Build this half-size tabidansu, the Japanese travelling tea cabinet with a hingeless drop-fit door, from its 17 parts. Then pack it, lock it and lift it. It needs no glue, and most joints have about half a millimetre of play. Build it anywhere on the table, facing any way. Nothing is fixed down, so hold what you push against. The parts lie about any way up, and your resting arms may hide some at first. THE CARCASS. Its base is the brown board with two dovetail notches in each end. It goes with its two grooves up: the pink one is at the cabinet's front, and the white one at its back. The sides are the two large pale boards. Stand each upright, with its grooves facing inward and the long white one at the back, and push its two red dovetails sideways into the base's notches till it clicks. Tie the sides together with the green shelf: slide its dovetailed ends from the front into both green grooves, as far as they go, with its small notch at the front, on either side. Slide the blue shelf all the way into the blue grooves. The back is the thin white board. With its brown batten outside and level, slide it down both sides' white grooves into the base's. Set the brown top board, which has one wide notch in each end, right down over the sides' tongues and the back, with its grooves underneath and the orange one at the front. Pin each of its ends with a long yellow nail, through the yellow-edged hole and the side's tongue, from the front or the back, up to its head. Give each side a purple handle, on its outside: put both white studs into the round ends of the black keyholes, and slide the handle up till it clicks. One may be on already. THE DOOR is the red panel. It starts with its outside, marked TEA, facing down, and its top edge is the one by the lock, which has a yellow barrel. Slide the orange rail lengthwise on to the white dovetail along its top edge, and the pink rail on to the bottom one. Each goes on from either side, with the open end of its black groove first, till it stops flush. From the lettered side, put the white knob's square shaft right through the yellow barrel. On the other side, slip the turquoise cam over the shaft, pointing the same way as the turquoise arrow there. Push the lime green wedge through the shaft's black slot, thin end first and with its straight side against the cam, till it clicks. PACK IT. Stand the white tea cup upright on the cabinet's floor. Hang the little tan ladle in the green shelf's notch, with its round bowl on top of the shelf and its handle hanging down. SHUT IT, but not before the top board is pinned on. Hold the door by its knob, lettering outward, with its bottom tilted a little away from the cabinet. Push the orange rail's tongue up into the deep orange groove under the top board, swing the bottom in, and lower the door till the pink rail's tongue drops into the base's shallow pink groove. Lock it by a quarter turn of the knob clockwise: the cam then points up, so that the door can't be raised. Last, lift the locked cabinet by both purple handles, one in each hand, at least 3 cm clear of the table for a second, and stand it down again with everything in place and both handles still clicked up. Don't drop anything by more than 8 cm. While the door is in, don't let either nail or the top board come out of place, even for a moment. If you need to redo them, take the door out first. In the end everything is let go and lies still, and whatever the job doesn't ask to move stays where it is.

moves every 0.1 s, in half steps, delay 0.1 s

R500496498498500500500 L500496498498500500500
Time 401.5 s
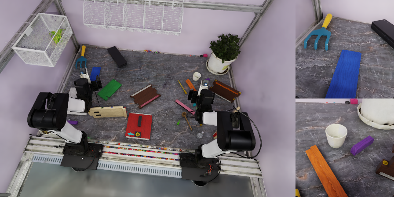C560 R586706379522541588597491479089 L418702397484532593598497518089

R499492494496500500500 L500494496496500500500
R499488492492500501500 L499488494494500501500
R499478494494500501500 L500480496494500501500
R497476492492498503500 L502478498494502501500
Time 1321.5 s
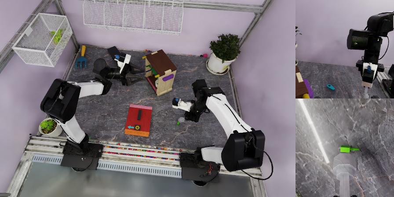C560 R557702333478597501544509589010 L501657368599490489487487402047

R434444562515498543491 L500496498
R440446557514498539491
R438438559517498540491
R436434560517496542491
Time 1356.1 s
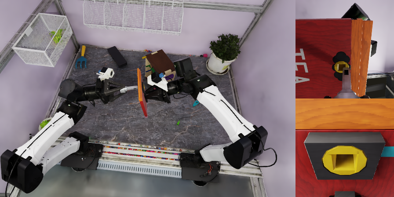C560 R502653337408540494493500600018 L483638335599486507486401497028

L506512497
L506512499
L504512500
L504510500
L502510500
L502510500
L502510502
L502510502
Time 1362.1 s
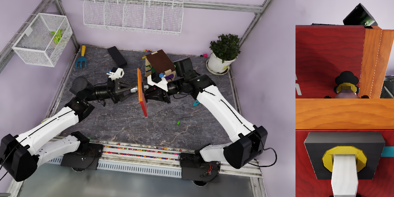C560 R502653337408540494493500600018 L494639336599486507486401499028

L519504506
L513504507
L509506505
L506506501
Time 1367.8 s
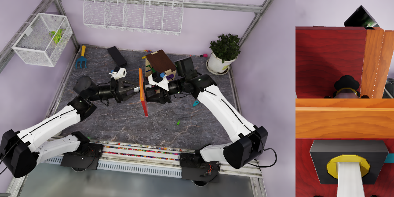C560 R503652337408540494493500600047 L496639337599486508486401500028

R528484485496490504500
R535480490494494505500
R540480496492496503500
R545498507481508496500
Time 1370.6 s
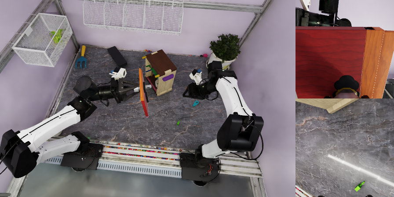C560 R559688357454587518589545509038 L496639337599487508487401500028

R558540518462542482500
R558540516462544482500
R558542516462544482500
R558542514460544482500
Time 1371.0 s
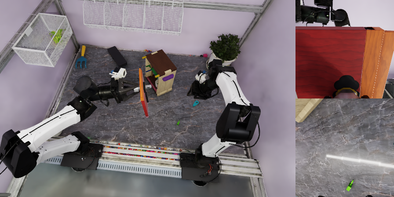C560 R567694361464593512591537483038 L496639337599487508487401500028

R558542514460542482500
R560542511460542482500
R557542508458542481500
R557542506458544481500
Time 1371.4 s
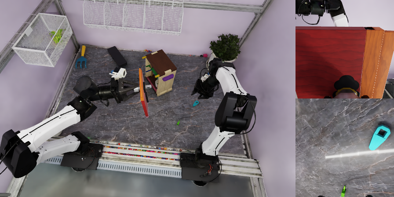C560 R575700364473596502588525459038 L496639337599487508487401500028

R555540506460542482500
R542530497466532486500
R536526496471526489500
R528522497475520493500
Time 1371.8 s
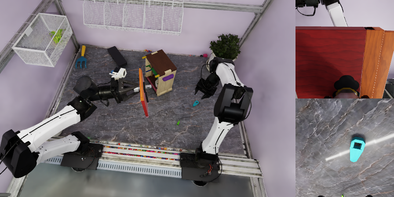C560 R581705368480598493580512441038 L496639337599487508487401500028

R526522501477518493500
R524522497479514494500
R520520496481510496500
R516516496484508498500
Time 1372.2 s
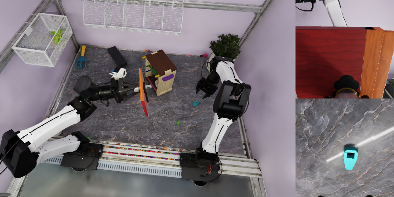C560 R584708370482598489575506434038 L496639337599487508487401500028

R514516498486508498500
R514518498486506500500
R514518498486506500500
R514516496486506500500
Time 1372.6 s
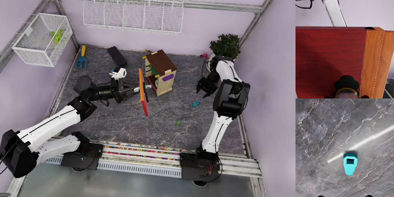C560 R586709372482598488573505432038 L496639337599487508487401500028

R509514493486504500500
R507510487488502499500
R506510485488502499500
R506508485488500499500
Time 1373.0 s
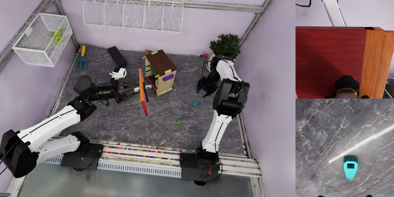C560 R587710373482597487572504430038 L496639337599487508487401500028

R506508485488500499500
R505508487490500499500
R503506492492500501500
R501502494
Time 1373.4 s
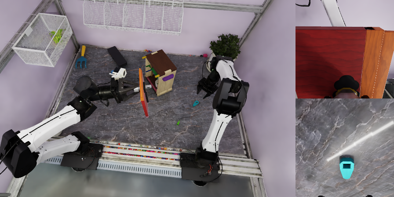C560 R587711371482597483571501430038 L496639337599487508487401500028

hold
hold
hold
hold
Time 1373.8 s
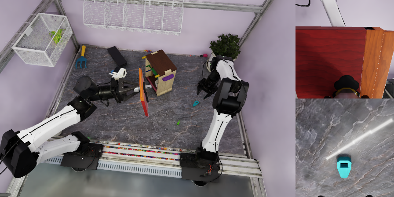C560 R587711371482597482571500430038 L496639337599487508487401500028

hold
R496514500
R492530499
R490544497
R487554495
R490550501
R490546503506500499500
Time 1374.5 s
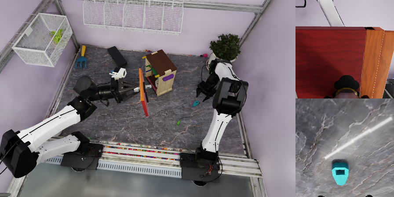C560 R587716368481596479571499430038 L496639337599487508487401500028

R489538507508500499500
R489528509506500499500
R489522509506498499500
R487522510506498499500
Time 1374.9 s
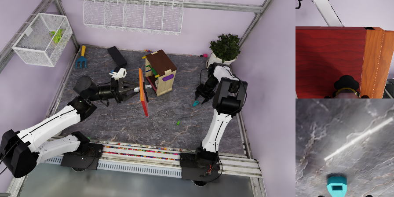C560 R587721368482596480571499430038 L496639337599487508487401500028

R486526504
R486528500
R486526502
R488522503
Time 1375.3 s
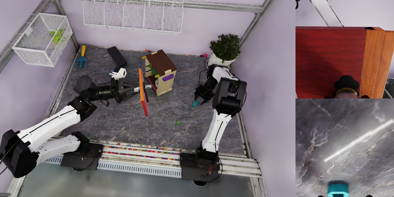C560 R586724368482596481571499430038 L496639337599487508487401500028

R489516505
R488512503
R488512501
R488510501
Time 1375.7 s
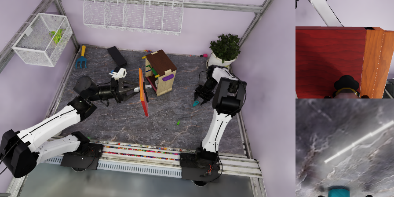C560 R586725368482597482571500430038 L496639337599487508487401500028

R490508501
R494504503
R496502500
R498500500
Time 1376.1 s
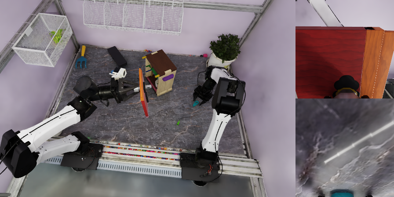C560 R585726368483597482572500430038 L496639337599487508487401500028

R500500500500500502462
R498500500500500502462
R500500500500500500480
R500500500500500500480
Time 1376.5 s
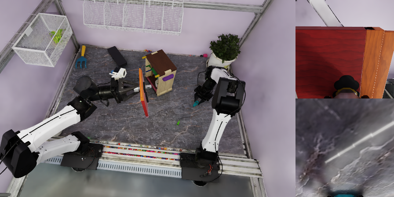C560 R585726368482597482572500430021 L496639337599487508487401500028

R500500500500500500480
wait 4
R498478498500494504490
R496456496501488506490
R489444505509478511490
R484436518518468514490
R477430525528460517490
R470418534536456516490
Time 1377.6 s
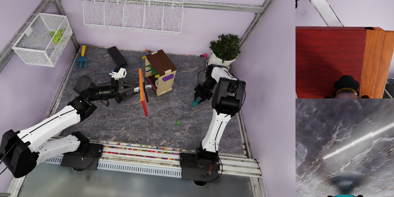C560 R584723369479596482577505437021 L496639337599487508487401500028

R464406536542454515490
R458400539546454515490
R458400537548452515490
R458402537548452515490
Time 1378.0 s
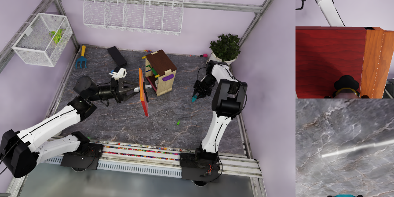C560 R579715373474596492587520456021 L496639337599487508487401500028

R458404539550452515490
R458404539552454512490
R456404537554454512490
R456400535555454510490
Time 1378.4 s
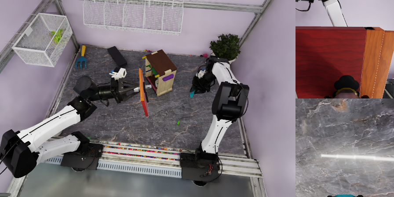C560 R573706376468595503592532479021 L496639337599487508487401500028

R455402533555452510490
R455402531555452508490
R455402529555454508490
R455400527555454508490
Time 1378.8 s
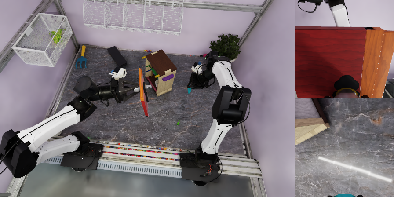C560 R567697379462592513593538505021 L496639337599487508487401500028

R455396525557454508490
R454396523559454507490
R454396521561454507490
R454396517561454507490
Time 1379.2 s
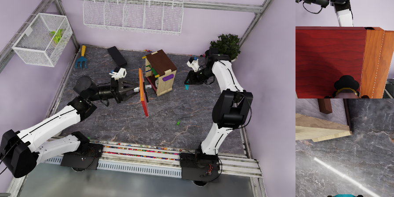C560 R561689380456587521588537530021 L496639337599487508487401500028

R453398513561454505490
R453400509559454505490
R452402505559454505490
R454404501559456505490
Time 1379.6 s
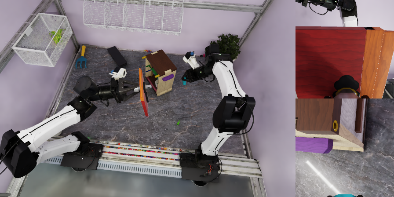C560 R555680381449581529578530554021 L496639337599487508487401500028

R454404499561456503490
R453404495563456503490
R453406491563456503490
R454410489561456503490
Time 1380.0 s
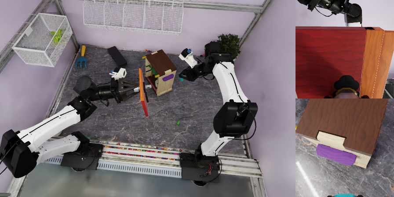C560 R549671380442574535566517574021 L496639337599487508487401500028

R456410487561458503490
R458410485563458503490
R457412479563458503490
R457410477565458503490
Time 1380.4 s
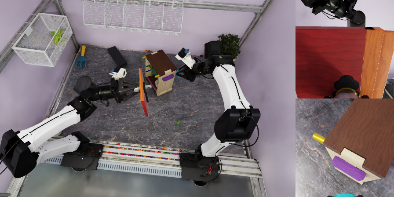C560 R543664378435566538551500586021 L496639337599487508487401500028

R457412475565458503490
R459412472565460503490
R460414470565460503490
R462416468565460503490
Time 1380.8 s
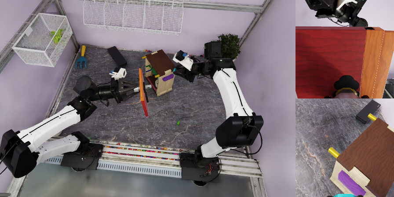C560 R538657375428557540534479592021 L496639337599487508487401500028

R464418464567462503490
R464420462567462503490
R465420458567462503490
R465418458569462502490
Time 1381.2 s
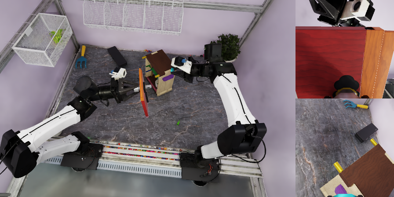C560 R533651370422548539519458589021 L496639337599487508487401500028

R469424455567464503490
R468428451567464503490
R470430449567466503490
R472430447569466502490
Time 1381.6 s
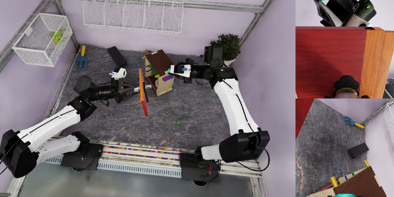C560 R529645365416540537505438578021 L496639337599487508487401500028

R474432445569466502490
R476434444571466502490
R477438442569466504490
R479442440569468504490
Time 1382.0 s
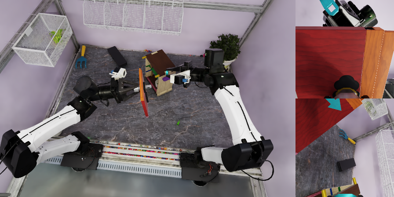C560 R525641358411531533494420560021 L496639337599487508487401500028

R481446438569468504490
R481446436571470504490
R483450436571470504490
R485452439569472504490
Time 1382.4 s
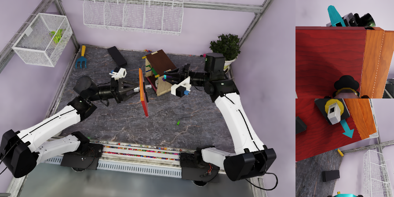C560 R522638350407524527488408537021 L496639337599487508487401500028

R491456453555478506490
R493464458547482505490
R494472460541484503490
R494476460537486504490
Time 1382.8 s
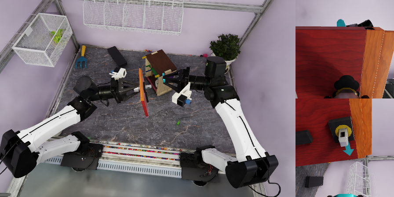C560 R521636345404518522486403518021 L496639337599487508487401500028

R496474464533488504490
R499476470529492505490
R499478472525492503490
R499482472523494504490
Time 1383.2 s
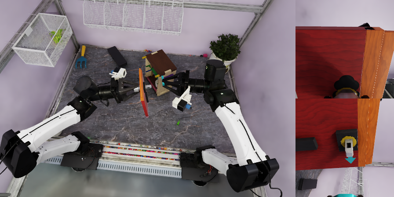C560 R520637342403517520485402509021 L496639337599487508487401500028

R499484472523494504490
R499482476519494504490
R500476482519496504490
R500472486517496504490
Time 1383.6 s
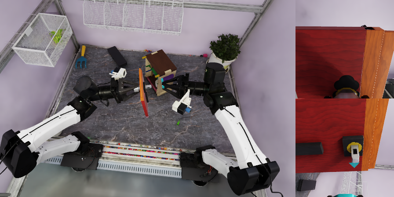C560 R520639340403516519485401507021 L496639337599487508487401500028

R500472486517496504490
R500474486517496504490
R500474486517496504490
R501476488514498502490
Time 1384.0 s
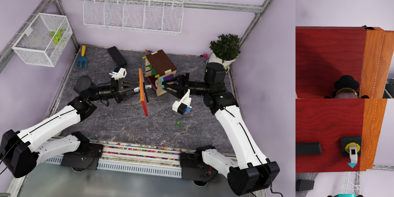C560 R520638340403515519485401504021 L496639337599487508487401500028

R499484492508498501490
R500492496
hold
hold
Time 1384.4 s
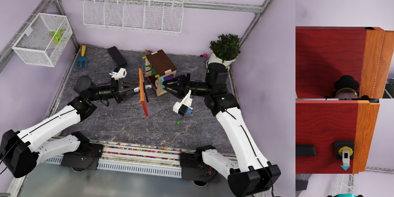C560 R520636338403513518486401499021 L496639337599487508487401500028

hold
hold
hold
hold
